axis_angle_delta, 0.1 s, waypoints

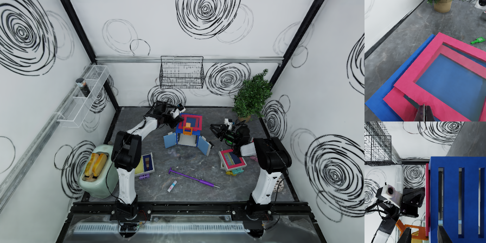R 435 -137 156, 54 84 0, -1 0 -100, 30. L 492 50 161, 39 -72 -57, -88 -48 0, 0. Camera -126 52 888, 64 0 -77, 0 -100 1

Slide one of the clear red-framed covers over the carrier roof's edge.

right position: 0.1 0.0 0.0; rotation: 0.50 -0.73 -0.47 0.6; gripper: 3.0
left position: -0.6 -2.0 -0.2; rotation: 0.04 0.39 -0.92 1.4
